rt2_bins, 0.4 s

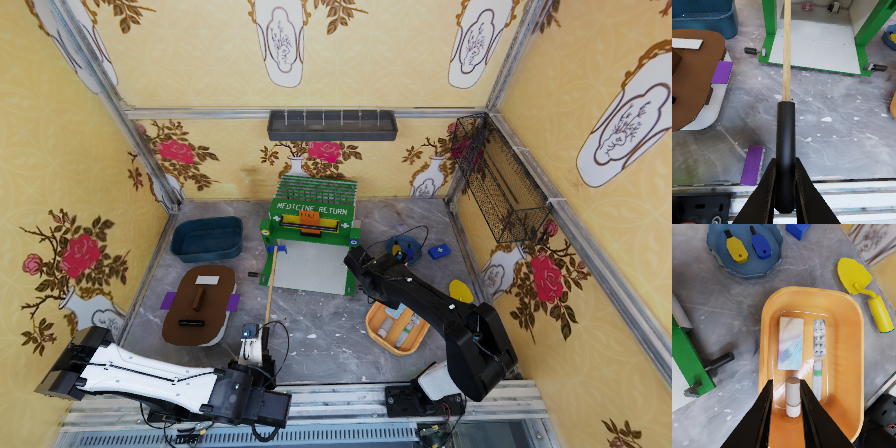R 253 -236 115, 29 -38 -88, -58 -80 15, 27. L 89 109 131, 72 -5 -70, -3 -100 3, 18. Camera -130 -64 895, 64 -2 -77, -2 -100 1

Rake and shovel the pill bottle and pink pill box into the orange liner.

0 118 65 128 137 104 168 178 108 117 103 126 83 71 255
